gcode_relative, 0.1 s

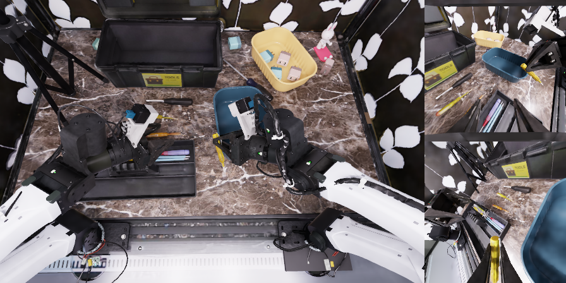R 225 -37 149, 36 79 -49, 55 -60 -58, 14. L 235 106 164, 53 -72 -44, -77 -63 9, 54. Camera 0 0 700, 38 -3 -93, -1 -100 3

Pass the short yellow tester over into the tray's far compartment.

T1 G91 G1 X4.1 Y-0.6 Z6.4 A2.2 B-1.2 C1.5 S0.0
T2 G91 G1 X-0.1 Y-7.7 Z2.1 A-3.4 B0.6 C-1.8 S55.5
